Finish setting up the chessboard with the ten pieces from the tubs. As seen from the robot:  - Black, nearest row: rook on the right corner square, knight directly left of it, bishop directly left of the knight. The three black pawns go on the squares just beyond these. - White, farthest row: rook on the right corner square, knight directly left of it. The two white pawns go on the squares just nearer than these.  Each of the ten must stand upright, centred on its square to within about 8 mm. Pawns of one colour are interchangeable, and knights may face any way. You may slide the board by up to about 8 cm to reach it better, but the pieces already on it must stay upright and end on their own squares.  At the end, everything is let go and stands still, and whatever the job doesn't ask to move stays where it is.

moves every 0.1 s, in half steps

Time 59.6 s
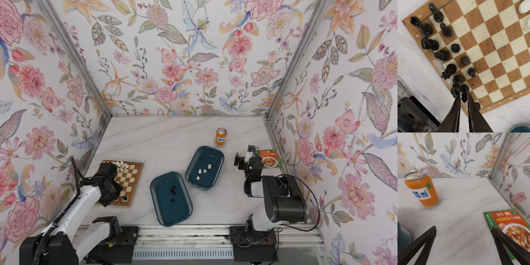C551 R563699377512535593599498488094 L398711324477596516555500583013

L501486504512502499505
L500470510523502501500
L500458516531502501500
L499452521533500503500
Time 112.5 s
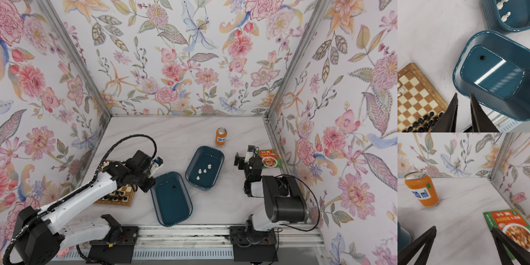C551 R563699377512535593599498488094 L449694328524593528576501435022

L587508530507508494500
L588508527505508495500
L586514528507508494500
L580516527507506496500
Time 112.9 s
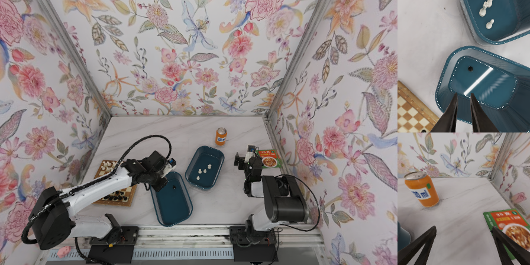C551 R563699377512535593599498488094 L462698329526593524569499428022

L569516525507506496500
L552506523507502496500
L538508522507498496500
L529512520507498496500
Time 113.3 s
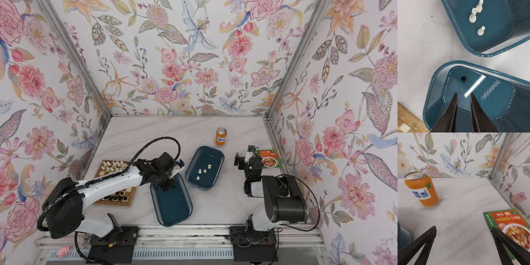C551 R563699377512535593599498488094 L469702330528593523566499425022

L524518517
L520518514504498499500
L513516513
L506518509500496502500
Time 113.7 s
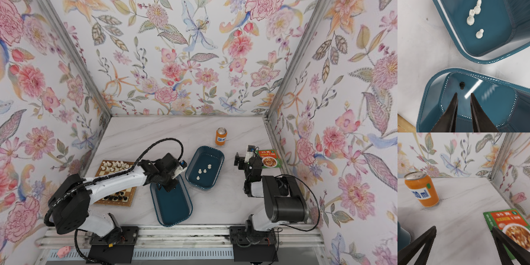C551 R563699377512535593599498488094 L471705331528593523565499424022

L504518507501496504500
L501518506499496504500
L501518504499496504500
L499512506
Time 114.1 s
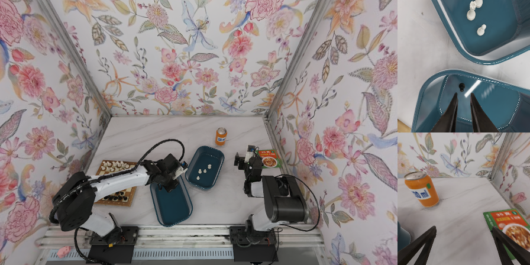C551 R563699377512535593599498488094 L471707331527594521565499424022

L501506506
L501502506
L501502506
L501502506
L501502506
L499502506
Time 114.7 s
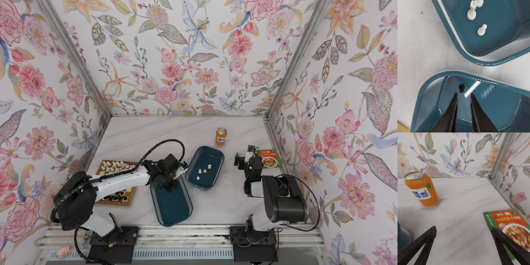C551 R563699377512535593599498488094 L472708331526594522566499424022

L499502504
hold
hold
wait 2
L497508503499498504500
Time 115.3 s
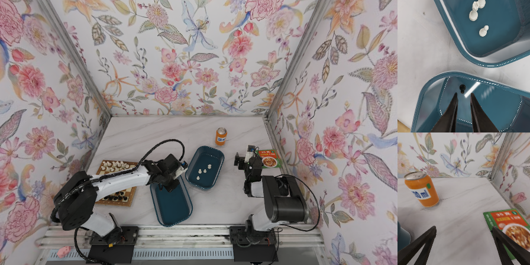C551 R563699377512535593599498488094 L472708332526594523566500425022

L495516503497498505500
L491526504494498508500
L491530504494498508500
L490528502494498508500
